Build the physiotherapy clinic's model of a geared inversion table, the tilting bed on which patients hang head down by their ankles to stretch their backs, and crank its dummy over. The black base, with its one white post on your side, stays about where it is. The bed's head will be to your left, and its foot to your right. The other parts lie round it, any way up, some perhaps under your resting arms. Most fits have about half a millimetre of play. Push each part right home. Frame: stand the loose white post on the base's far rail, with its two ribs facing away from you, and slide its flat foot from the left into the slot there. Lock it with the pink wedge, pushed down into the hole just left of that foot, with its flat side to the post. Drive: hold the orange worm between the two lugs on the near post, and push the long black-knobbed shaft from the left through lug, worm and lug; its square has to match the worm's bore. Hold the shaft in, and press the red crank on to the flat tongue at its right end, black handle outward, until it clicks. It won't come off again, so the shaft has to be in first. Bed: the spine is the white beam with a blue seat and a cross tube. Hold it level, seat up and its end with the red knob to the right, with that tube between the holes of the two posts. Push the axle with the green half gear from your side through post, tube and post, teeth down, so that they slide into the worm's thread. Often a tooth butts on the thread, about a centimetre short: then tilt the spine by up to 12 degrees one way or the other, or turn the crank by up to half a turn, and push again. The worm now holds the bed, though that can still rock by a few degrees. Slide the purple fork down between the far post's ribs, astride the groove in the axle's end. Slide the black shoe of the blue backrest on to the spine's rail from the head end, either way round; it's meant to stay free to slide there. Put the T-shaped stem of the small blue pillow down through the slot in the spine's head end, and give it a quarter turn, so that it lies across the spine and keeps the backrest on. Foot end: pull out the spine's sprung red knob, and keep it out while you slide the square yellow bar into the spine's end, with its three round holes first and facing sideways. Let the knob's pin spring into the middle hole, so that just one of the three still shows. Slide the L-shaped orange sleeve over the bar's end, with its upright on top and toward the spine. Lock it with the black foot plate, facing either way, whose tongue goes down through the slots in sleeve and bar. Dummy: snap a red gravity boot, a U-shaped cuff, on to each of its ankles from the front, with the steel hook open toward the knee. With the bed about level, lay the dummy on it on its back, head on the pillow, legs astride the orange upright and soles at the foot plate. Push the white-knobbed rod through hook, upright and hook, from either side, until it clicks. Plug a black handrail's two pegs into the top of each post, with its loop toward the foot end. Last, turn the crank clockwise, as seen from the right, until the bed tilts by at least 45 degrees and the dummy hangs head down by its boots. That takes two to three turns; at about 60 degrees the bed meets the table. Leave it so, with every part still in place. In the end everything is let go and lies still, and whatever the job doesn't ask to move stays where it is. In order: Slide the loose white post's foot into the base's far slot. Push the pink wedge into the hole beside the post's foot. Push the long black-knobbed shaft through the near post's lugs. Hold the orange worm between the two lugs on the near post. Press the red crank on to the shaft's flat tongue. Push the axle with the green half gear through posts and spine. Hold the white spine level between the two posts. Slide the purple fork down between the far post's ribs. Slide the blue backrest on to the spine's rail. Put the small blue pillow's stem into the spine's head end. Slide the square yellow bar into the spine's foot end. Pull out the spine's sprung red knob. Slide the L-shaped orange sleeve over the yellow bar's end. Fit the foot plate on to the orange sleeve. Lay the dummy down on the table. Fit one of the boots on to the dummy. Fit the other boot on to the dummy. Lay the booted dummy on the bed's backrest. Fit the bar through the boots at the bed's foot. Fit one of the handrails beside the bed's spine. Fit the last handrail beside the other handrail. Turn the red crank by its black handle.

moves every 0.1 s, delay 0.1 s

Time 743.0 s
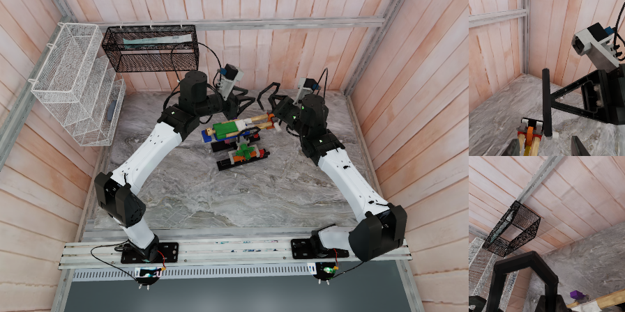C561 R527657387452518586562576519008 L509648380588520543546489412040

R500495508504501500493 L500505503
R499495508504501500493 L500505503
R499495508504501500493 L500506503
R499495508505501500493 L500506503
R499495508504501500493 L500506503
R499495508504501500493 L500506503
R499495508505501500493 L500506503
R499495508505501500493 L500505503
R499495508504501500493 L499505503
R499495508504501500493 L499503502
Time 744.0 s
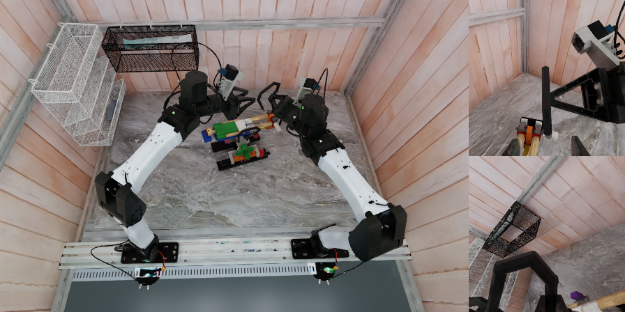C561 R527657387452518586562576519008 L509649380588521542545488412040

R499495508505501500493
R499495508504501500493
R499495508504501500493
R499495508505501500493 L509500504
R499495508505501500493 L518499507500499499500
R499495508504501500493 L523499510
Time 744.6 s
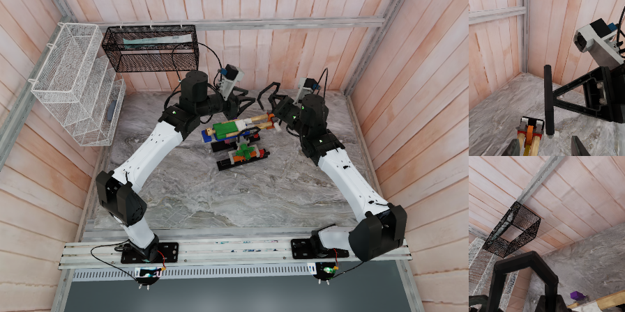C561 R527657387452518586562576519008 L510650381588521542545488412040

R499495508504501500493 L524500509
R499495508505501500493 L523498507500498499500
R499495508504501500493 L522496507
R499495508504501500493 L515494505
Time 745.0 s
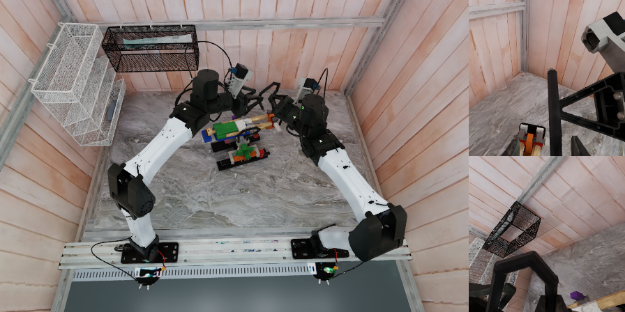C561 R527657387452518586562576519008 L516653385588522542545488412040

R499495508505501500493 L508495502
R499495508504501500493 L503494500
R499495508504501500493 L503493499
R499495508504501500493 L500495500501499499500
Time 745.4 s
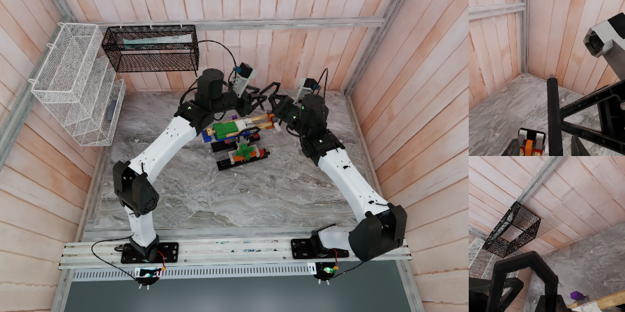C561 R527657387452518586562576519008 L519653386588522542546488412040

R499495508505501500493 L498496500501500500500
R499495508504501500493 L498496500
R499495507504501500493 L499496499
R500494505504501500493 L500496498
R500493505505501500493 L500496498
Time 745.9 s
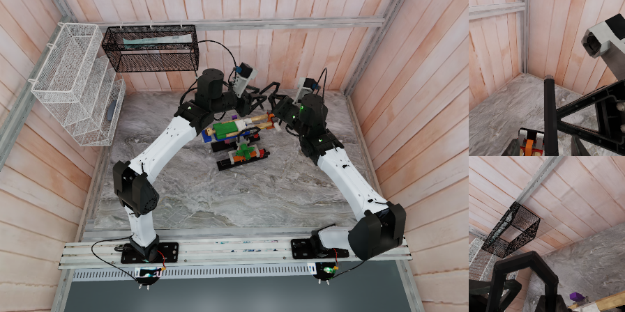C561 R527657388452518586562576519008 L519653386588522542546488412040

R499493505505500500493 L500496498
R499493505504500500493 L500496498
R499494505504500500493 L500496498
R499495505504500499493 L500496498
R499495505504500500493 L500496499
R499494505504500500493 L500496499
R499495505504500500493 L499496499
R499495505504500500493 L500496499
R499495505504500500493 L500495499
R499494505504500500493 L500495499
R499495504504500500493 L499496500
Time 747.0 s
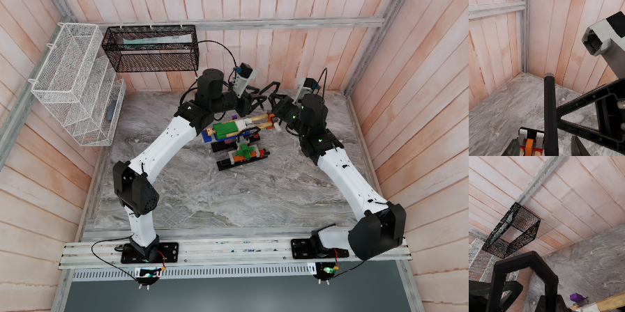C561 R527657388452517586562576519008 L519653386588523542546488412040

R499496504503500499493 L499495500
R499495503503500499493 L499495499
R500496503503500499493 L500495499
R500496503 L500495499
